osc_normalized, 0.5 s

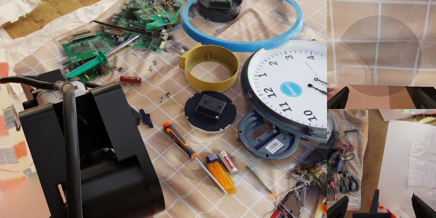R 272 -279 314, 49 -1 -87, -1 -100 0, 92. L 97 344 6, 23 -5 -97, -12 -99 2, 90. Camera -135 -2 687, 49 40 -78, 64 -77 0

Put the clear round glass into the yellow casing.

[0.000, 0.000, 0.000, 0.000, 0.000, 0.000, -1.00, 0.051, -0.017, -0.005, 0.000, 0.000, 0.000, -1.00]
